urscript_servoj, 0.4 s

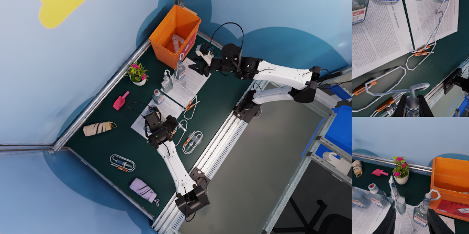R joints 16 67 56 -8 -4 0, 379 -187 293, 89 32 -33, 32 -95 -3, 40. L joints -24 96 79 -55 32 -19, 296 75 158, 2 -58 -81, -19 -80 57, 17. Camera 211 167 941, 11 -14 -98, -80 -60 0
servoj([0.2746, 1.1758, 0.9709, -0.1323, -0.0688, 0.0032]) # right
rq_move(146) # right
servoj([-0.4188, 1.6769, 1.3713, -0.9540, 0.5522, -0.3320]) # left
rq_move(208) # left

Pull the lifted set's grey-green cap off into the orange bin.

servoj([0.4932, 1.0007, 0.7186, 0.0678, 0.0573, 0.0475]) # right
rq_move(147) # right
servoj([-0.4023, 1.5842, 1.3371, -0.7952, 0.6217, -0.6262]) # left
rq_move(255) # left
